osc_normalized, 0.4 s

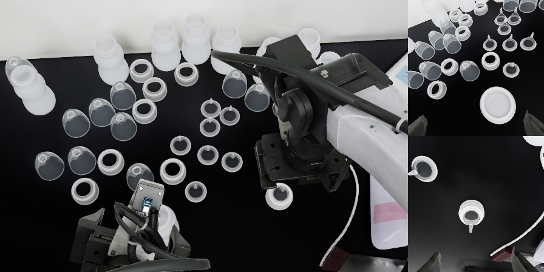R 201 -132 100, -1 -2 -100, 17 -99 2, 68. L 115 84 129, 76 0 -65, -18 -96 -20, 92. Camera -23 -10 745, 40 1 -92, 4 -100 0

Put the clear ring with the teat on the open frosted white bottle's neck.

[-0.001, -0.004, -0.047, 0.000, 0.000, 0.000, -0.47, -0.061, -0.021, -0.029, -0.105, -0.102, -0.110, -1.00]
